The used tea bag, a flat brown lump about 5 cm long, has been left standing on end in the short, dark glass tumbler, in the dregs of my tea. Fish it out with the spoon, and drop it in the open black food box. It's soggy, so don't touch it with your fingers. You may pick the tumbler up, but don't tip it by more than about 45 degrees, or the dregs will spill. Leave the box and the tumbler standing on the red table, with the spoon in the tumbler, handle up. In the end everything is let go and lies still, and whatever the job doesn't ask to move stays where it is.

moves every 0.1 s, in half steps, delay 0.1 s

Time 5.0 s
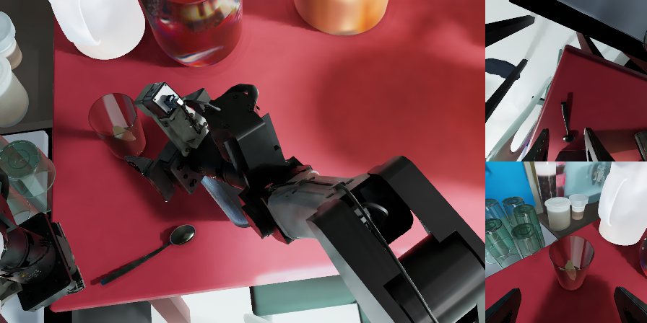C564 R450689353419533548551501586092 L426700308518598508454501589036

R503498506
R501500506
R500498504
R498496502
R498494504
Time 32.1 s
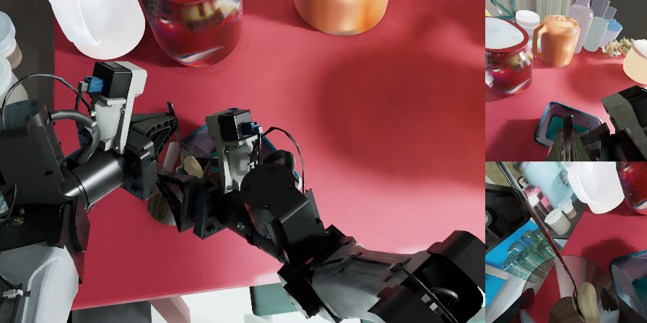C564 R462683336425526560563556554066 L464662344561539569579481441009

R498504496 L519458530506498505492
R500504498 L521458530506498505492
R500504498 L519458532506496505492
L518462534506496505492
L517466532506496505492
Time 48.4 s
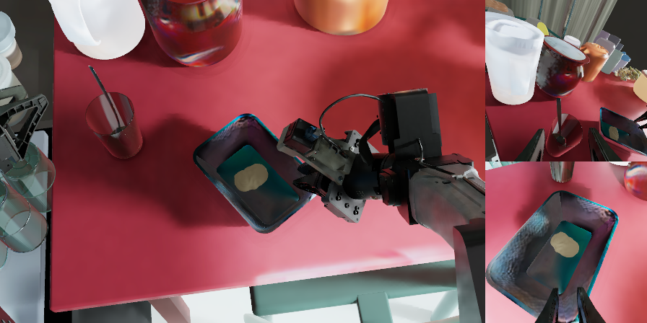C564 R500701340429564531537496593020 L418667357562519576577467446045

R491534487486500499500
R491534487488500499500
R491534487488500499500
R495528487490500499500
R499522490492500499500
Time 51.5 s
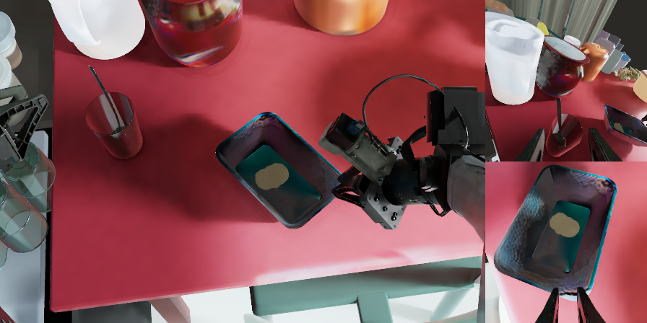C564 R514702335433570526546511588020 L418667357562519576577467446045

R499510474509482507500
R497514472507484507500
R494518479507486507500
R491510491511488507500
R492502501513490507500
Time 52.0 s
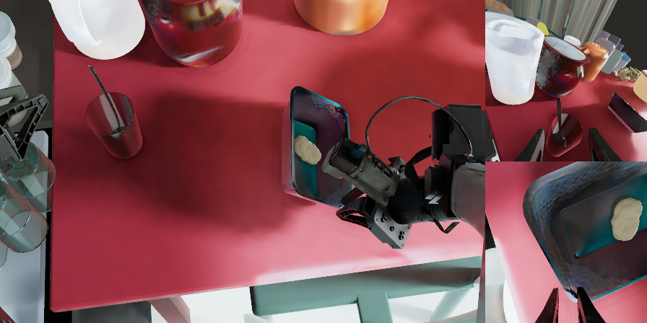C564 R515708330432570520539512591020 L418667357562519576577467446045

R491492511517492508500
R490484517519494508500
R488478521519496508500
R488478521519496508500
R488480521517496508500
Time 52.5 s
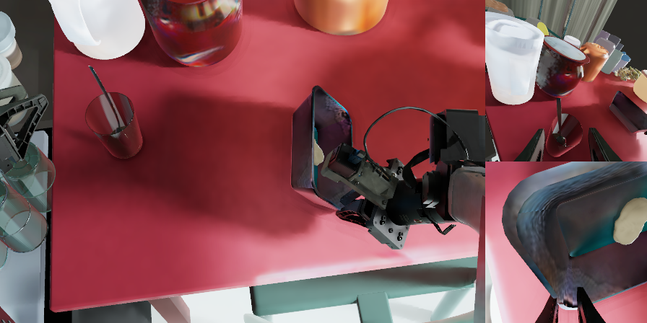C564 R515711332432570523538507592020 L418667357562519576577467446045

R486480515513498509500
R487478509509498509500
R489478505507498509500
R489476505509496509500
R489476505509496507500
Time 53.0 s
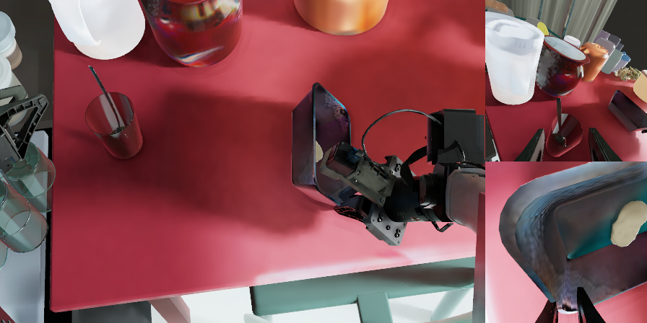C564 R514711334432569525538504592020 L418667357562519576577467446045

R489476505509496507500
R491478505507496507500
R494480503507498507500
R495482506508498505500
R498486504506498503500
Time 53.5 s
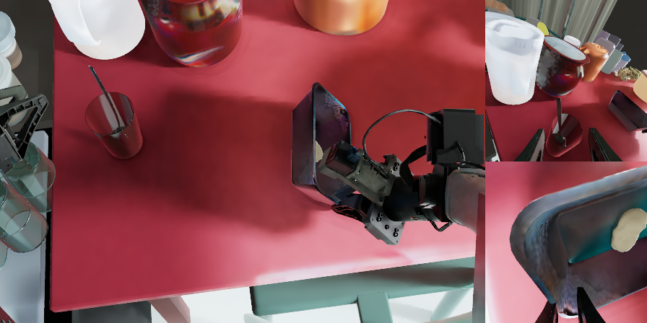C564 R513710334430566525537504593020 L418667357562519576577467446045

R500488504
R502494504
R502496502
R502498502
hold
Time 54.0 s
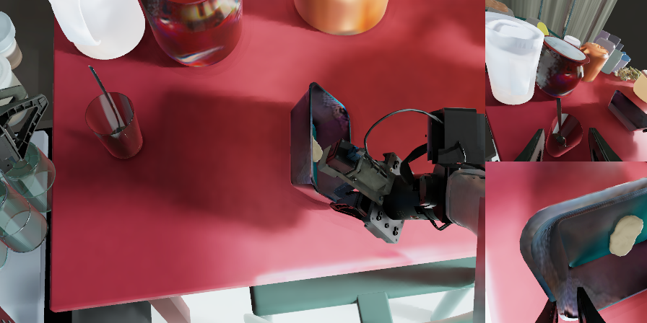C564 R513708334429565526537503593020 L418667357562519576577467446045

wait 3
R500498502506496497500
R496498502511492495500
R494498499515488494500
R492500499517484492500
R490500499517484492500
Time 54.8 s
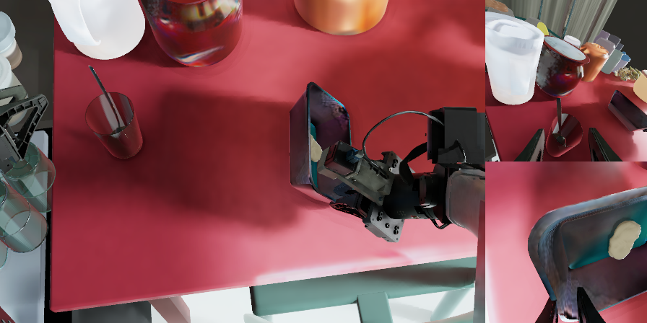C564 R512708334429565527533498594020 L418667357562519576577467446045

R490502499517484492500
R494502499513490493500
R498502500509494495500
R500504498505498494500
R500506498
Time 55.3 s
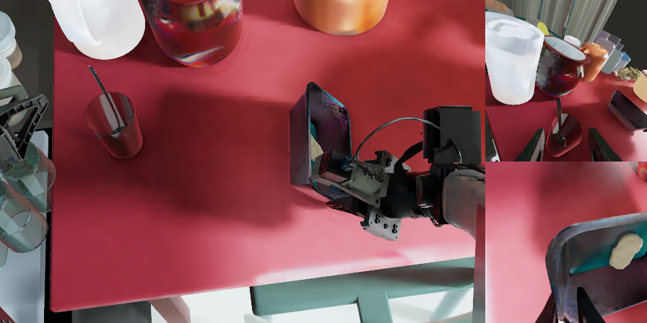C564 R511707334428565527526489596020 L418667357562519576577467446045

R500508498
R498510496
R498508496
R500506496
hold
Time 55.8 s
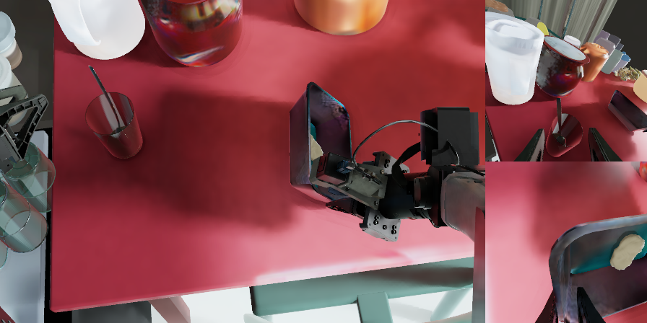C564 R511707334429565527525488596020 L418667357562519576577467446045

hold
hold
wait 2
R500500500500500502494
R500500500500500502494
R500500500500500502491
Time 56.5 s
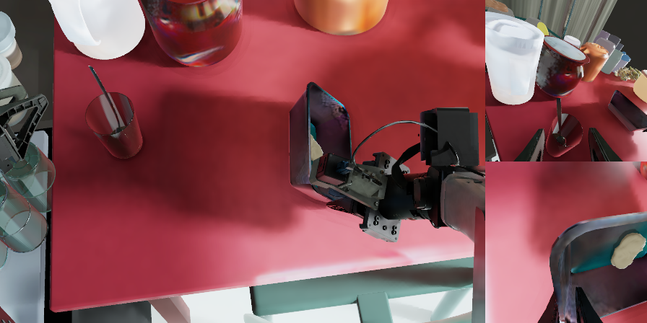C564 R511708334430566527525488596015 L418667357562519576577467446045

R500500500500500502492
R500500500500500502494
R500500500500500502495
R500504496
R501506494
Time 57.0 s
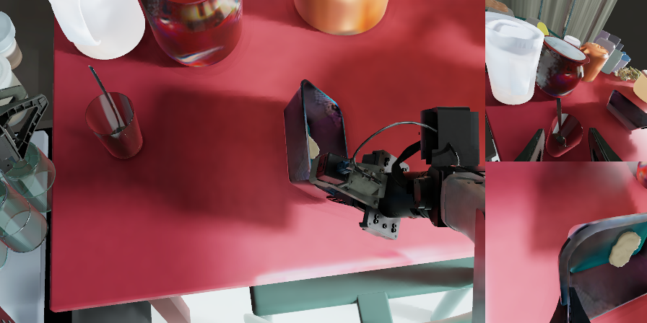C564 R511707335429565528524485596003 L418667357562519576577467446045

R501508494494500499500
R501508494
R500506496496500500504
R500506496
R500506496
R500506496
R500506498
R500506498
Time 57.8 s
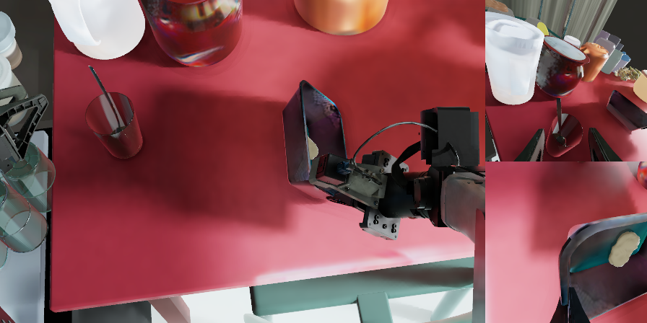C564 R511707335429564528524485596003 L418667357562519576577467446045

R502506500
R502506500
R502506500
R500506500
R502506498
R502506498
R502506498
R493482505504498498500
R487458513510494497500
R483452512515490492500
R479450512519488488500
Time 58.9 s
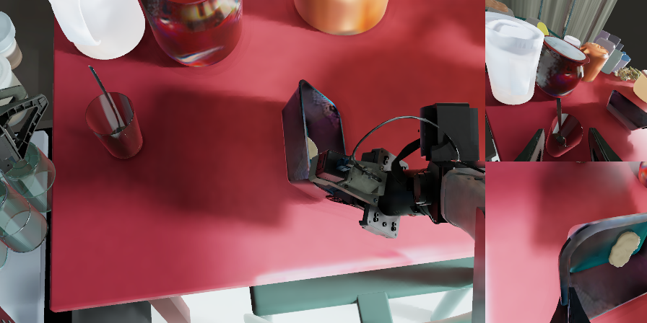C564 R510706335429565526523488596003 L418667357562519576577467446045

R477452512522484482500
R479454512524482480500
R478456516529478477500
R478458518531476475500
R476458520533474473500
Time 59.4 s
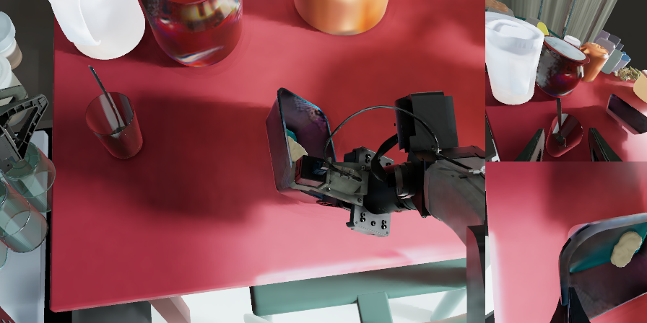C564 R507704332436574519513486598003 L418667357562519576577467446045

R474456521535474474500
R474456521535474474500
R473456523537474474500
R473456523537472474500
R473456523535472472500
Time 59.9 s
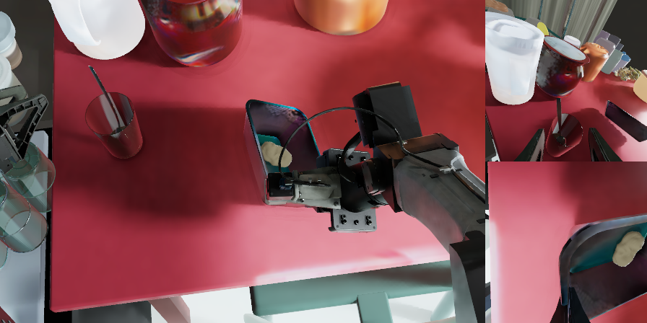C564 R503705332449584516496479598003 L418667357562519576577467446045

R471456523535472472500
R471456523535472474500
R471458525533472473500
R471458525533472473500
R471460525533472475500
